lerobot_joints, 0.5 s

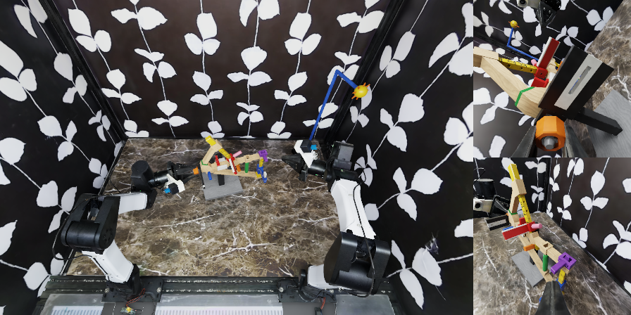R joints -14 82 68 -24 -71 -44, 366 -230 297, 48 86 -19, 88 -46 12, 0. L joints -6 100 44 60 69 61, 372 113 212, 27 -96 2, -42 -14 -90, 27. Camera -118 -48 892, 64 -1 -77, 0 -100 1
{"right_j1.pos": -14.2, "right_j2.pos": 81.7, "right_j3.pos": 67.9, "right_j4.pos": -24.4, "right_j5.pos": -71.3, "right_j6.pos": -44.2, "right_grip.pos": 0, "left_j1.pos": -5.5, "left_j2.pos": 100.0, "left_j3.pos": 43.8, "left_j4.pos": 59.9, "left_j5.pos": 68.9, "left_j6.pos": 60.6, "left_grip.pos": 29}

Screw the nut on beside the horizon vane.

{"right_j1.pos": -14.2, "right_j2.pos": 81.7, "right_j3.pos": 67.9, "right_j4.pos": -24.4, "right_j5.pos": -71.3, "right_j6.pos": -44.2, "right_grip.pos": 0, "left_j1.pos": -5.9, "left_j2.pos": 99.9, "left_j3.pos": 44.5, "left_j4.pos": 57.8, "left_j5.pos": 68.8, "left_j6.pos": 96.7, "left_grip.pos": 25}
